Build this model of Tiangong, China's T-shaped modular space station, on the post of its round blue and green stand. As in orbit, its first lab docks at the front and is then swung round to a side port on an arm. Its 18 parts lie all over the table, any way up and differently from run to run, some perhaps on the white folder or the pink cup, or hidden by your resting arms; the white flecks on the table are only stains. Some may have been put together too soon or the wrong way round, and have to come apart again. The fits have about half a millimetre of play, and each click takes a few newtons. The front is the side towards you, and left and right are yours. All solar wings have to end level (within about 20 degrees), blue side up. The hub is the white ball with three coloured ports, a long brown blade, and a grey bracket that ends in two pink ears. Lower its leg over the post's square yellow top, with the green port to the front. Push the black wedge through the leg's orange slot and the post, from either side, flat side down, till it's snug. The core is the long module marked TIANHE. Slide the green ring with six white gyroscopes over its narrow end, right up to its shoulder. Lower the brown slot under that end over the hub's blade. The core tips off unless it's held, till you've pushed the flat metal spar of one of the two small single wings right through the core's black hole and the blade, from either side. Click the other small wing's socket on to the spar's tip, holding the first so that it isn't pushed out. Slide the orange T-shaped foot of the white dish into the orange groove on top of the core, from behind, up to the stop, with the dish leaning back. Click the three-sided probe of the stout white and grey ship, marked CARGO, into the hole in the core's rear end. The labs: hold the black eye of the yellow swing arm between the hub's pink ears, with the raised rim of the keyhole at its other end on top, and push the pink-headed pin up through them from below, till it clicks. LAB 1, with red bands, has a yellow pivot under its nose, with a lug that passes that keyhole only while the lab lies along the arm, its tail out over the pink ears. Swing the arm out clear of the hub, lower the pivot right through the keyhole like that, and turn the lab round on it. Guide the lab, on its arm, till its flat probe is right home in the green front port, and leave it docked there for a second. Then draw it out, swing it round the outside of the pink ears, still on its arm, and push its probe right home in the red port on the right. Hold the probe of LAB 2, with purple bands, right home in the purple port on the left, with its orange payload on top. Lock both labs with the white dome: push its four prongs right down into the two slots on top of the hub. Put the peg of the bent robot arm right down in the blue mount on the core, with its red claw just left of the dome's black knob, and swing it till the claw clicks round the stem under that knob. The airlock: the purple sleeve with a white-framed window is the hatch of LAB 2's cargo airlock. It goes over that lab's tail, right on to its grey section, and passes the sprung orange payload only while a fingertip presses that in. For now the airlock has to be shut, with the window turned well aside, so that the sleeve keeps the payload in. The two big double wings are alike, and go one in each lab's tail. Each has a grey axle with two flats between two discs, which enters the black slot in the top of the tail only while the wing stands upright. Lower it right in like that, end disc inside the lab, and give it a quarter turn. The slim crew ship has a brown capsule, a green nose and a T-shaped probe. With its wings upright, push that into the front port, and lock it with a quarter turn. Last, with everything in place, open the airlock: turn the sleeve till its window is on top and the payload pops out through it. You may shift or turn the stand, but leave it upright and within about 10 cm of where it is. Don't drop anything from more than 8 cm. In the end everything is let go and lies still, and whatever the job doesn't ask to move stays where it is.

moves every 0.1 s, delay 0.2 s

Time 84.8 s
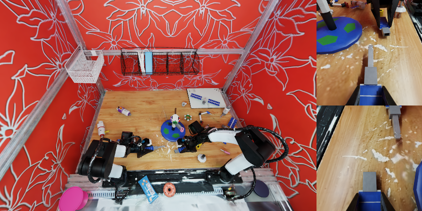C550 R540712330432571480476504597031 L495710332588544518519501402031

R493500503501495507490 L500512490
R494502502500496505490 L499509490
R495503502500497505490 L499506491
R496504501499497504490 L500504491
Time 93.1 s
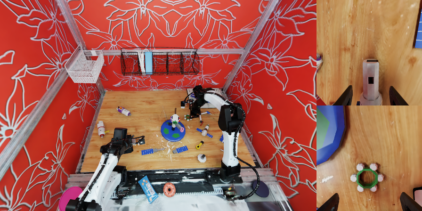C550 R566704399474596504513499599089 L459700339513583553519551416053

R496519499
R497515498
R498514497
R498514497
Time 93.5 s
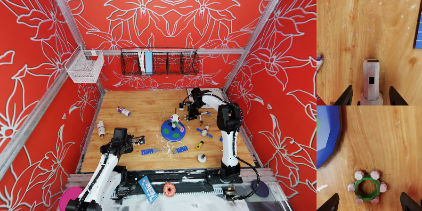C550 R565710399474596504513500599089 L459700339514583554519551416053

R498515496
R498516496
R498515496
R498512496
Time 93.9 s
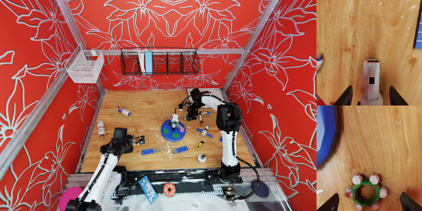C550 R564712400474596504513499599089 L459700339514583554519551416053

R499509495
R500507495
R500507495
R500506495
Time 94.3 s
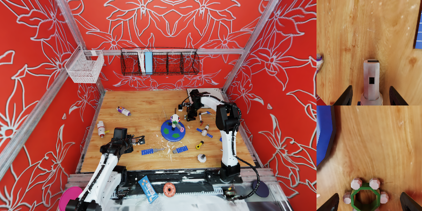C550 R564714400474596504513499599089 L459700339514583554519551416053

R500506495
R500506495
R500505496
R500502498
hold
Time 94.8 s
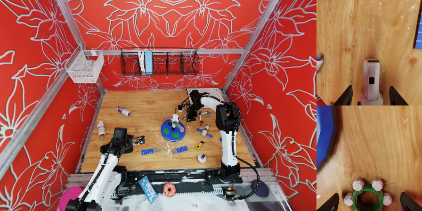C550 R564715399474596503513500599089 L459700339514583554519551416053

hold
hold
R500499500501500501460
R500499500501500501460
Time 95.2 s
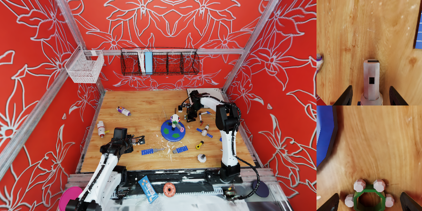C550 R564715399474597503513501599089 L459700339514583554519551416053

R500499500501500501460
R500499500500500500460
R500499500500500500460
R500499500501500500460
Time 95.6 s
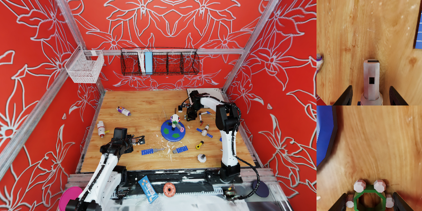C550 R564715399474597503513501599066 L459700339514583554519551416053

hold
hold
hold
hold
L501506503
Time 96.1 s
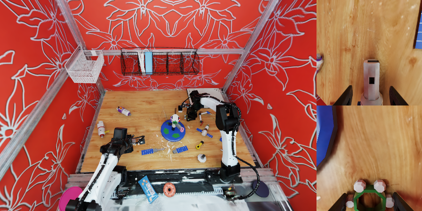C550 R564715399474596503513500599066 L459700339514583554519551416053

L502512506
L502518510500499499500
L502522512
L502521508
L502518508
L502515507
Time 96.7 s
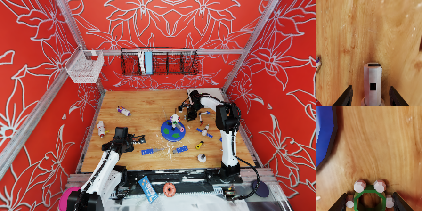C550 R564715399474596503513500599066 L460704342514584552519550415053

L502515506
L502514503
L502514502
L502514502
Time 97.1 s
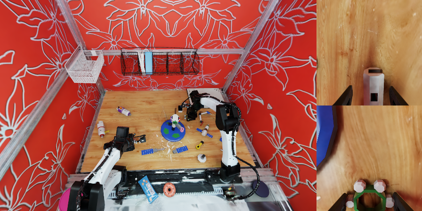C550 R564715399474596503513500599066 L460707344514584553519550415053

L501516502
L501517501
L501514499
L500511498
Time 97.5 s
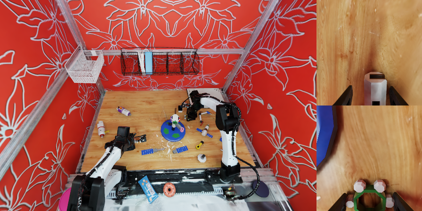C550 R564715399474596503513500599066 L461709346514584553519550416053

L500509497
L499510496
L499510495
L499511494
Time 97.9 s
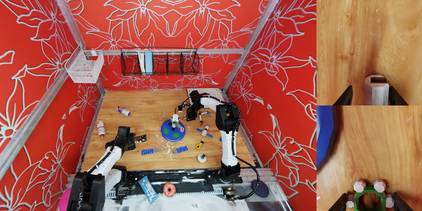C550 R564715399474596503513500599066 L461709347514583554519551416053

L499509495
L499505498
hold
hold
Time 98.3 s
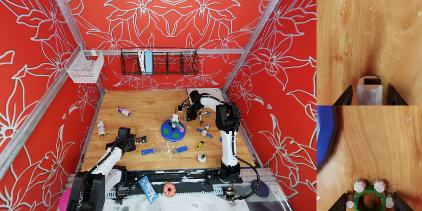C550 R564715399474596503513500599066 L461711345515584552520549415053

hold
hold
hold
L499501499499500500460
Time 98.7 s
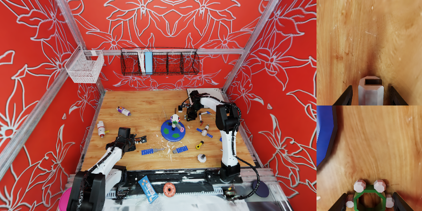C550 R564715399474596503513500599066 L461711346514584553520550416053

L500501499499500500460
L500501499499500500465
L500500499499500500469
L500500499500500500469
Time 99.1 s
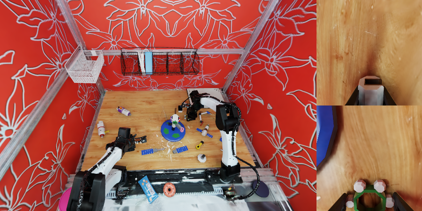C550 R564715399474596503513500599066 L461711346514584553520550416031

L500500499500500500469
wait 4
R500490500
R499482501
R497465503502503500490
R494449507505505500490
R489430512510509501490
R485417513514513501490
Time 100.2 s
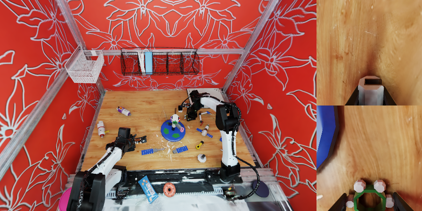C550 R563714399474597503515501599066 L461711346514584553520550416031

R490430510512511500490
R486429509513512501490
R483430507513513502490
R474426504514513504490
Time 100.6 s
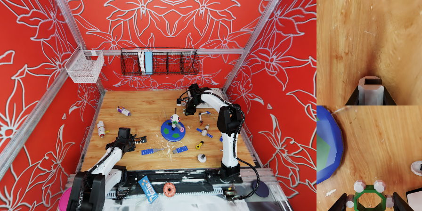C550 R558697401473595513523493597066 L461711345514584553520550416031

R465417502516512506490
R476432502514509506490
R473435499513505508490
R470439496512502510490
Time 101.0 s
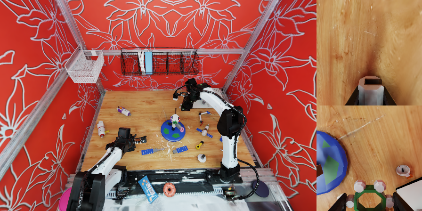C550 R548682401472593524531485594066 L461711345514584553520550416031

R459436494513496513490
R449431488514491516490
R449435484513487517490
R454440484512486517490
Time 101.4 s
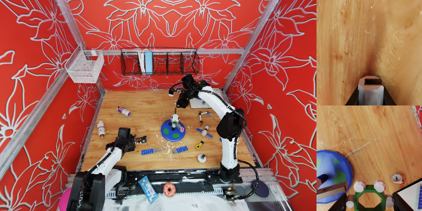C550 R538671399465589530532481593066 L461711345514584553520550416031

R463446488511488515490
R464460488509488512490
R461471486507488509490
R466479488506489507490
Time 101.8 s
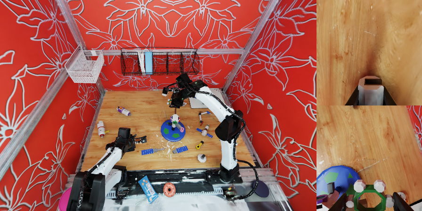C550 R525664393452584527523482596066 L461711345514584553520550416031

R469492490504490504490
R473507492502492501490
R473520493499493499490
R478514496500494499490
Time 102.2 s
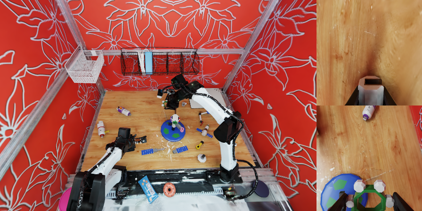C550 R516662387447582522514482597066 L461711345514584553520550416031

R479517494500495498490
R480519492500495497490
R478522488499494496490
R483519492500495497490
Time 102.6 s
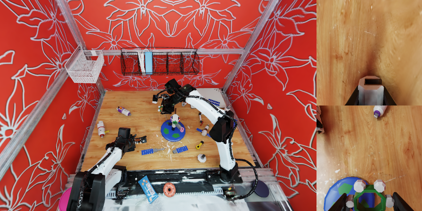C550 R509670383449585515507487599066 L461711345514584553520550416031

R484523491500496496490
R486525490500496495490
R482527487500495494490
R484521491501496495490
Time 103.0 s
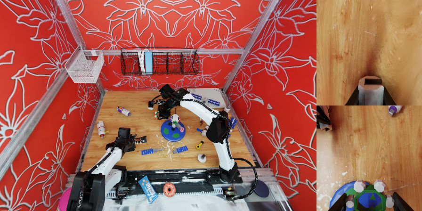C550 R504678377453588508501491600066 L461711345514584553520550416031

R486524490500496495490
R488525488500496494490
R487529485500495493490
R488523489500496494490
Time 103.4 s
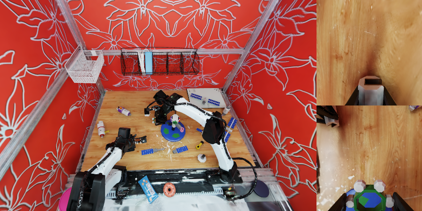C550 R500687371459591502495495600066 L461711345514584553520550416031

R489526487500496494490
R491525488500496494490
R492524487500496494490
R492522488501496495490
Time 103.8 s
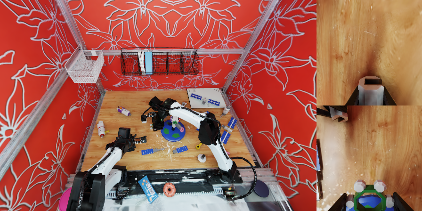C550 R496696364465594497489499599066 L461711345514584553520550416031

R494521491501497496490
R496518496502498497490
R496515501
R497513502502500498490
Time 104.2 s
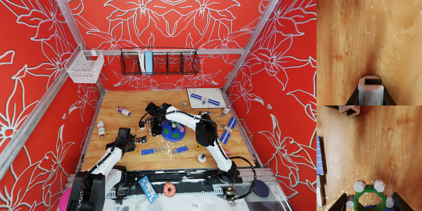C550 R495703359471595494484502599066 L461711345514584553520550416031

R496511502
R496510502
R496509501502499499490
R497509501
